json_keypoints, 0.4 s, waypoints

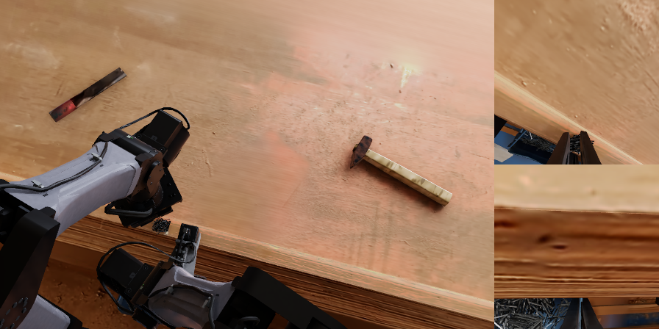R 152 79 -50, 32 -4 -95, 3 -100 5, 3. L 253 160 26, 5 -4 -100, 66 -75 6, 12. Camera -2 -3 872, 42 3 -91, 24 -97 8
{"right": {"points": [113.4, 84.0, 63.9, 151.4, 90.3, -50.4, 152.1, 67.8, -49.2]}, "left": {"points": [246.7, 164.0, 145.5, 263.3, 147.8, 26.7, 242.1, 171.5, 24.8]}}

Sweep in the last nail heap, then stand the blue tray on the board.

{"right": {"points": [113.6, 80.4, 61.8, 150.8, 82.5, -52.7, 150.9, 62.0, -51.3]}, "left": {"points": [228.3, 143.1, 137.1, 240.9, 126.6, 17.9, 220.1, 149.8, 16.6]}}
